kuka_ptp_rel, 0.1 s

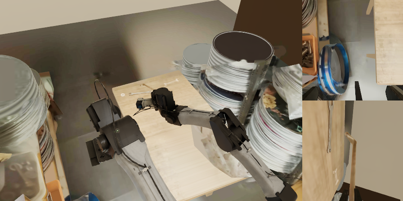R joints 24 153 121 16 29 -88, 679 -16 92, 96 -9 -25, 26 9 96, 10. L joints 14 77 98 -83 6 11, 279 278 302, 48 0 -88, 1 -100 0, 92. Camera -154 320 933, 66 -25 -71, -35 -94 1

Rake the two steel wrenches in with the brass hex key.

R: PTP_REL {A1 -0.03, A2 0.44, A3 0.44, A4 -0.03, A5 -0.11, A6 -0.17}
R: GRIP(0.0)
